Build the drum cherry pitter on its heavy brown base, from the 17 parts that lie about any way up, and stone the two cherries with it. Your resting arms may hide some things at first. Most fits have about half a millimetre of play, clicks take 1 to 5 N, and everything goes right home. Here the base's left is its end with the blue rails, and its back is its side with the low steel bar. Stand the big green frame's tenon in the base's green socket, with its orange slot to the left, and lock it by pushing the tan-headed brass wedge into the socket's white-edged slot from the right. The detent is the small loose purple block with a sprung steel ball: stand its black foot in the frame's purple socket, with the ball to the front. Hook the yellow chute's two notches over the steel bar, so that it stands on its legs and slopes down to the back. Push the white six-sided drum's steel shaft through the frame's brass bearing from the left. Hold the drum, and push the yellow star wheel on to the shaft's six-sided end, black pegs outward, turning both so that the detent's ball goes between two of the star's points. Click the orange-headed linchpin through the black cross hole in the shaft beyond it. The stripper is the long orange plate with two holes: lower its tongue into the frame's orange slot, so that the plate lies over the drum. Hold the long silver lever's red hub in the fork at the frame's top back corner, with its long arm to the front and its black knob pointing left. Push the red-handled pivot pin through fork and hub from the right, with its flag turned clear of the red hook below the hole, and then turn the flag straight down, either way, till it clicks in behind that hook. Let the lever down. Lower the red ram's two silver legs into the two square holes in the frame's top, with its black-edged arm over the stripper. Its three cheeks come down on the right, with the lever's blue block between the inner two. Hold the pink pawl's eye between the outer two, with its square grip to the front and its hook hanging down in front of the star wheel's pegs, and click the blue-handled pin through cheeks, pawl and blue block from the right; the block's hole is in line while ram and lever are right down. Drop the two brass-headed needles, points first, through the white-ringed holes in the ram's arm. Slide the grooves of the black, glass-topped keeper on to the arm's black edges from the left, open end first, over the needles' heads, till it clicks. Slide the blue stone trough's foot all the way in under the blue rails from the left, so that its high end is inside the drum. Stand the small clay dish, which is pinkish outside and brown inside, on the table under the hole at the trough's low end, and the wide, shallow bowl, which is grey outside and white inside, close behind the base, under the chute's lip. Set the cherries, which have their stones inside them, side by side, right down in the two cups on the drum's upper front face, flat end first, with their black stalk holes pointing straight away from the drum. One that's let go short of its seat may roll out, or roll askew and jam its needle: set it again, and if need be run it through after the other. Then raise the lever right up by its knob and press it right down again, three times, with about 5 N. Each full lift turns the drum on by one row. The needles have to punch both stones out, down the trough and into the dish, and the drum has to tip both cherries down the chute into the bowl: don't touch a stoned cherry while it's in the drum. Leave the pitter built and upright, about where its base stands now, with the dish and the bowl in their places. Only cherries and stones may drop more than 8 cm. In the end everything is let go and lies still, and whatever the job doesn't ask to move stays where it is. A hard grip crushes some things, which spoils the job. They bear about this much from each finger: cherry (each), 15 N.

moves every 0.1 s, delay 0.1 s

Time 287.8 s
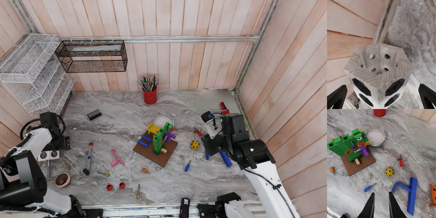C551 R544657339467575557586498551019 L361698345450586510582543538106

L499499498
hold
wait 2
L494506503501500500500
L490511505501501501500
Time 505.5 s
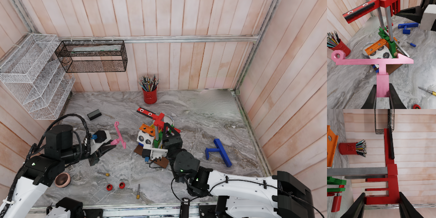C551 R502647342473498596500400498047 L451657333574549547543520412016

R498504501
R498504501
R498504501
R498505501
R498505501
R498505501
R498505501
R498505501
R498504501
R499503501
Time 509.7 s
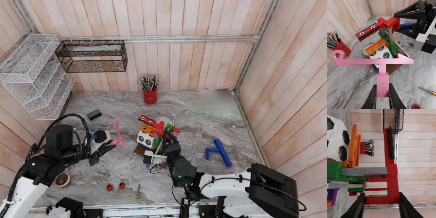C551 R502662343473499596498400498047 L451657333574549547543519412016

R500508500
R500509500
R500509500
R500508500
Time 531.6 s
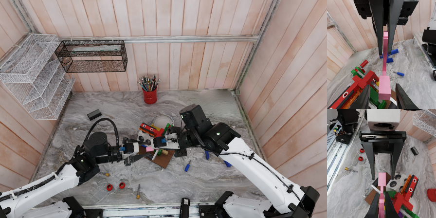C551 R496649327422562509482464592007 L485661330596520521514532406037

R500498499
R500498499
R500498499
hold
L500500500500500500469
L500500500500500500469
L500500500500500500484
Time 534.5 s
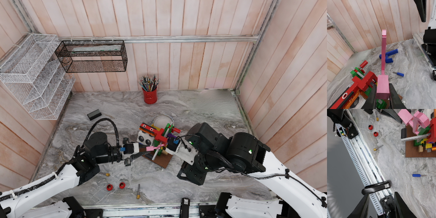C551 R517650302454588505554523581035 L486661329596520521514532406016

R516550512487560477500
R515557523493562478500
R513560530499563479500
R513562537505559482500
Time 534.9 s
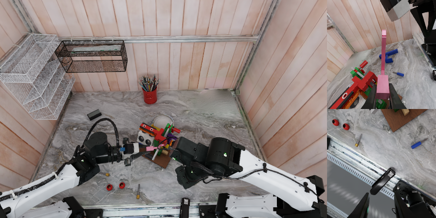C551 R521665302480598508591515538035 L486661329596520521514532406016

R511560542510554484500
R511556544513546487500
R511551546515540488500
R512546544516533489500
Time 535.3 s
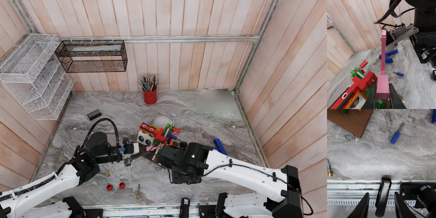C551 R522683310501599515600500495035 L486661329596520521514532406016

R513542542516528490500
R514538538516523490500
R515534536515520491500
R515529532514517491500
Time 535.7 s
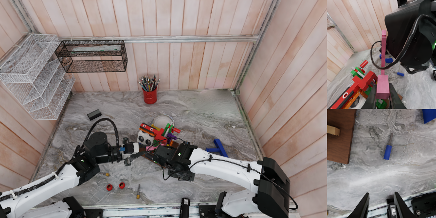C551 R522695317511597521596495473035 L485661330596520522514532406016

R516526530513515491500 L501500498
R519521525511512491500 L502500496
R522519520508510490500 L502499495
R519512515507508491500 L503499494500503499490
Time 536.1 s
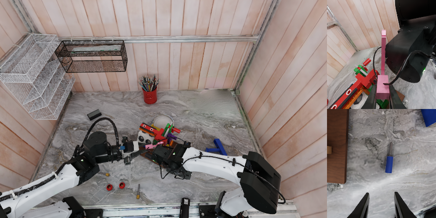C551 R523701322515596525593494463035 L485661332595520525517532407016

R517508512507506491500 L503499493500504499490
R517506510506505492500 L503500492499504499490
R518504510506504492500 L503500492499504500490
R518505509506504491500 L503501492499504500490
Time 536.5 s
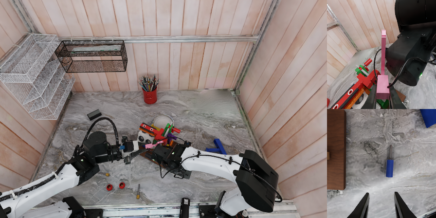C551 R523702323516595525592495461035 L485661332595519525518533407016

R518505508505504491500 L503501492499504500490
R518505508505504491500 L503501492499504500490
R518505508505503491500 L503501492499504500490
R518504508505503492500 L503501492499504500490
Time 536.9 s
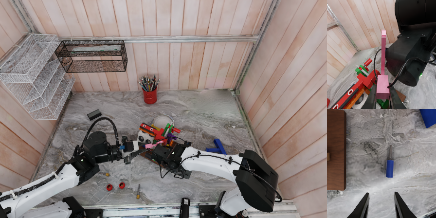C551 R523702323516595525592495461035 L485661332595519525518533407016

R518504508505503492500 L503501492499504500490
R518504508505503492500 L503501492499504500490
R518504508505503491500 L503501492499504500490
R518504508505503491500 L503501492499504500490
R516503507505503492500 L503501493499504500490
R515503507504503493500 L502501493499503500490
R514503506504503493500 L502501494499503500490
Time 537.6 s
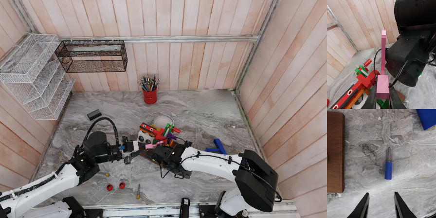C551 R524702323518595526592494460035 L485661332595519525517533407016

R513503506504503493500 L502501494499503500490
R513503506504503494500 L502501494499503500490
R513503506504502493500 L502501494499503500490
R513503506504502493500 L502501494499503500490
R513503506504502494500 L502501494499503500490
R513503506504502494500 L502501495
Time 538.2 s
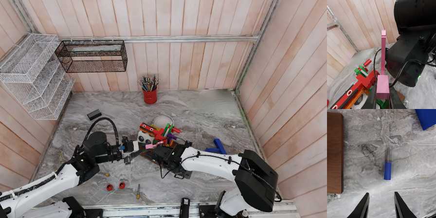C551 R524702323518595527591493460035 L485661331595519524517532407016

R512502506504502494500 L502501495
R511501507504502494500 L501501496
R511501507504502494500 L501501496
R511501507504502494500 L501501496
R511501507504502494500 L501501496
R511501507504502494500 L501501496
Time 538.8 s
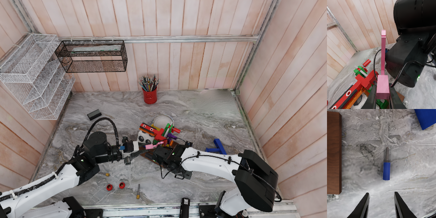C551 R524703323519594527591493460035 L485661331595519524517532407016

R510501506503502495500 L501501496
R508501505502502496500 L501501496
R506501503501502498500 L501501497
R505501502 L501501497
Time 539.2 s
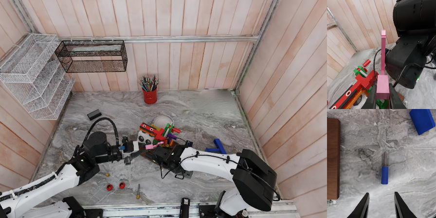C551 R526703324523593529591491459035 L485661331595519524517532407016

R504500502 L501501497
R504500501 L501501497
R504500501 L501501497
R504500501 L501501497
R504500501 L501501497
R504500501 L501501497
R503500501 L501501497
L501501497
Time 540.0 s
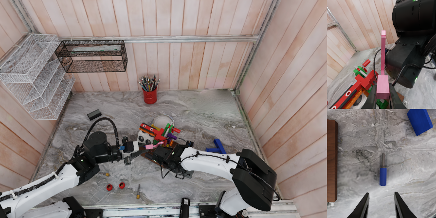C551 R528703325525593528590489457035 L485661331595519523516532407016

R497499501 L500501498
R495499501
R495499501
R495499501
R494499501 L500502500
R495499500 L500502500
R495499501 L490499508501495501490
R494499501 L480496515502490500490
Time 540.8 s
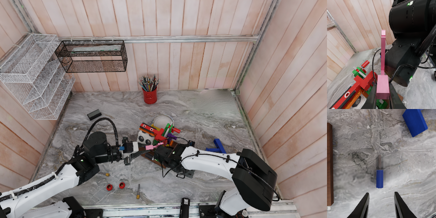C551 R528703325525593528589488457035 L485660330596519522515532406016

R494499501 L481497515502490500490
R495499500 L477499516502490501490
R496499500 L473501517501489502490
R497499499 L470501517501489502490
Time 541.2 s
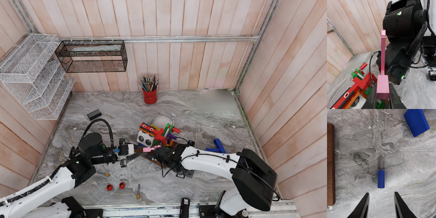C551 R528703325524593528590490457036 L482658327597517517511532406016

R497499499 L471500517501488502490
R497499498 L478502519500488502490
R497499498 L481504520500488503490
R498499498 L482505522500487503490
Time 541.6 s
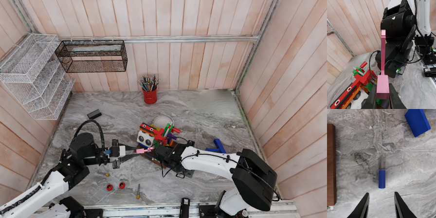C551 R527703325524593529590490457036 L477657324598516515509533406016

R498499498 L482504523500486503490
R498499498 L485504521500488502490
R498499498 L489505519500489502490
R497499498 L491505520500488502490
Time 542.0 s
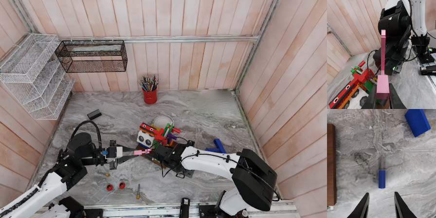C551 R527703325524593529590490457036 L475657323598517512506532405016

R498499498 L492505521500488502490
R498499499 L492504520500488502490
L492504522501488502490
L492504523501487503490
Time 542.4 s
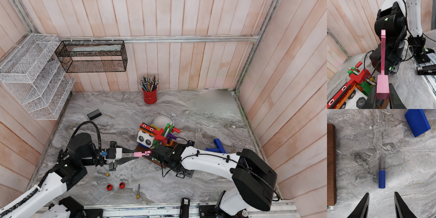C551 R527703325524593529590490457036 L475657321598517509504531405016

L492504525501486503490
L492503526501485503490
L491502527502485502490
L491502527502485502490
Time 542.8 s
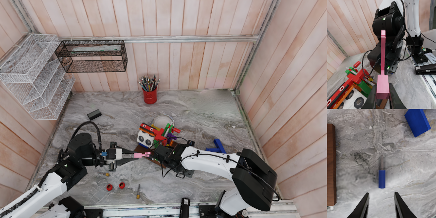C551 R527703325524593529590490457036 L475658321598517508503530405016

L492501527502485502490
L492501526502485502490
L492501527502485502490
L491501527502485502490
L492501527502485502490
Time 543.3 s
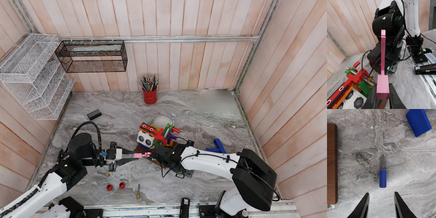C551 R527703325524593529590490457036 L475658321598517508502530405016

L492501527502485502490
L492501527502485502490
L491501528502485502490
L492501528502485502490
L492501527502485502490
L492501527502485502490
L492501528502484502490
L492501528502484502490
L492501528502484502490
L491501528503484502490
L491501528503484502490
L492501526502485502490
L492501526502485502490
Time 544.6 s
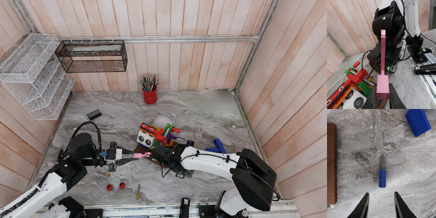C551 R527703325524593529590490457036 L475658321598517508503530405016

L492501526502485502490
R500508503501499500500 L492501526502485502490
R500514506501498501500 L492501526502485502490
R499518507502497501500 L492501526502486502490
R502519506 L492501526502486502490
R503518506 L493501526502486502490
R504515506 L493501525502486502490
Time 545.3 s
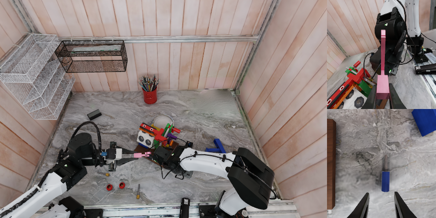C551 R526707326523593530591491459036 L475658321598517509503530405016

R504514506 L493501525502486502490
R504511505 L493501525502486502490
R505510503 L493501525502486502490
R508510502499500499500 L493501525502486502490
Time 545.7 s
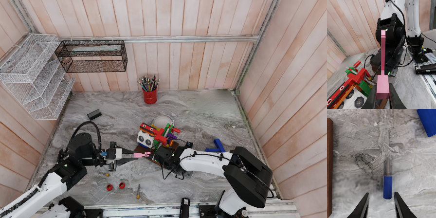C551 R527710327522593531591492459036 L475658322598517509504530405016

R510511501 L494501523502487502490
R508509501 L495501519502489501490
R506508500 L497500514502492501490
R504506500 L497500512502493501490
